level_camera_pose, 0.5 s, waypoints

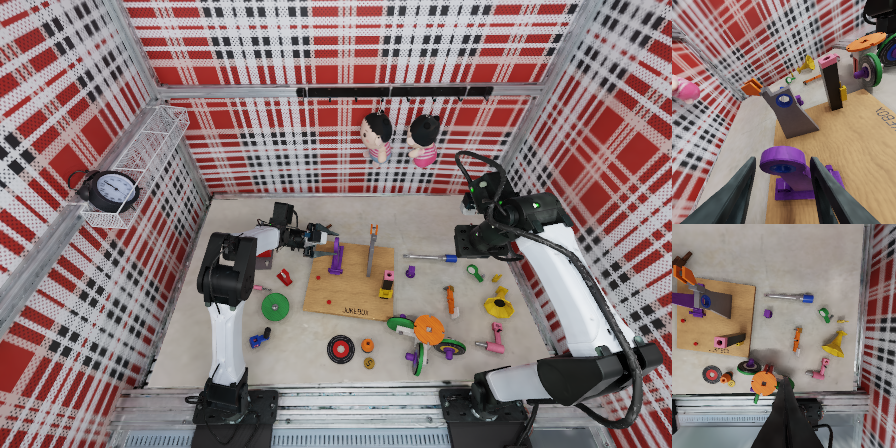R 309 588 408, 0 94 35, 100 0 0, 0. L -9 752 546, 97 23 -1, -12 47 -87, 58. Camera 880, 0 77 64, 100 0 0
R577647352500594535600500500000 L498688387597523499488547413058

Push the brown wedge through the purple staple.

R577647352500594535600500500001 L498688386597523499488549414059
